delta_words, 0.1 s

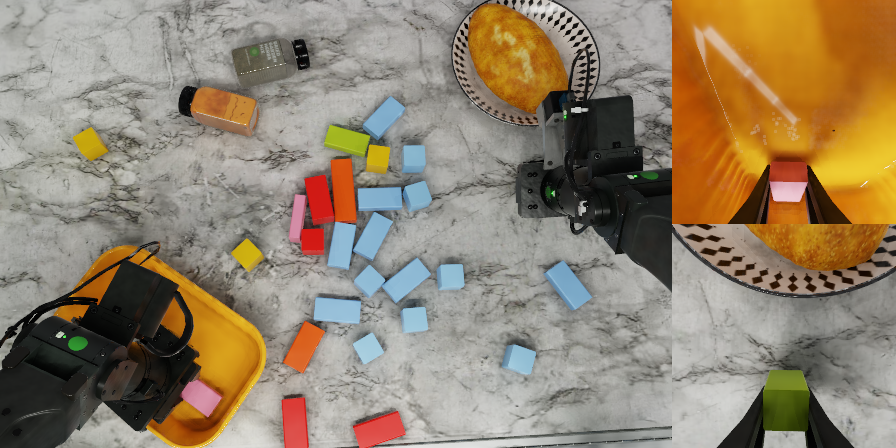R 267 719 242, -3 92 39, 100 0 7, 29. L -190 730 -15, 20 97 -12, 56 -1 83, 29. Camera 749, 0 97 25, 100 0 0

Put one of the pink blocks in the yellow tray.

R right 3 down 12 near 7 tipnear 2 cw 1 close 29 L down 3 near 1 tipnear 1 close 29
